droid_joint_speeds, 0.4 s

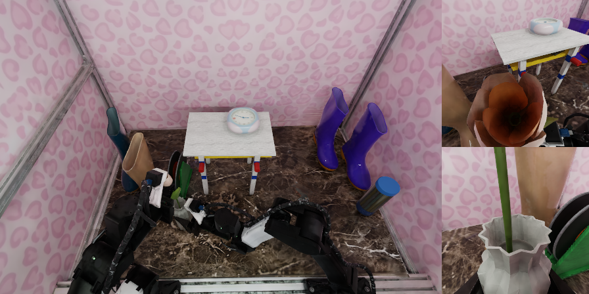R joints 66 127 57 67 1 -1, 235 206 116, 43 90 -5, 90 -43 0, 60. L joints -27 28 44 -33 -5 0, 218 207 308, 88 -36 -30, -39 -92 -2, 4. Camera -119 55 892, 64 1 -77, -1 -100 -2

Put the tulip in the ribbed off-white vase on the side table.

[0.00, 0.00, 0.00, 0.00, 0.00, 0.00, 0.48, 0.01, 0.00, 0.00, 0.00, 0.01, 0.00, 1.00]
